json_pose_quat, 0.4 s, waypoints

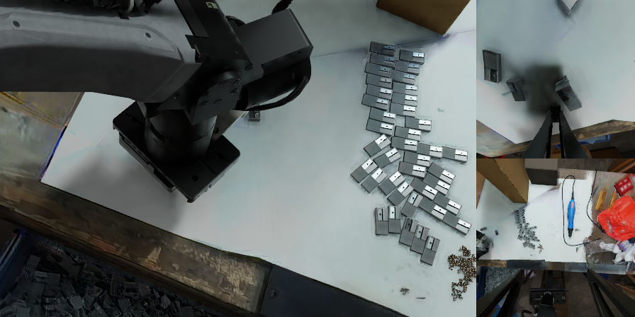R 274 -354 312, 46 -1 -89, -1 -100 1, 93. L 266 41 13, -1 0 -100, -45 -89 0, 12. Camera 1 -1 699, 41 -2 -91, 29 -95 15
{"right": {"position": [0.274, -0.354, 0.312], "rotation": [0.004, 0.971, -0.004, 0.237], "gripper": 0.093}, "left": {"position": [0.266, 0.041, 0.013], "rotation": [0.001, 0.973, -0.232, -0.003], "gripper": 0.012}}

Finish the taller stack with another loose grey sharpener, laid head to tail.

{"right": {"position": [0.274, -0.354, 0.313]}, "left": {"position": [0.264, 0.043, 0.037], "rotation": [-0.001, 0.974, -0.226, -0.006], "gripper": 0.003}}
